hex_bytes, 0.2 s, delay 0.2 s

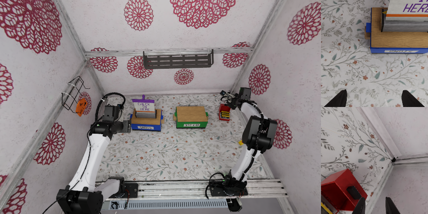R 494 748 669, 5 66 75, 59 -63 51, 27. L -233 659 409, 4 82 57, 100 0 -7, 72. Camera 888, -2 77 64, 100 3 0

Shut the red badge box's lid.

8047FB91C86579567EE83800800800800800800399
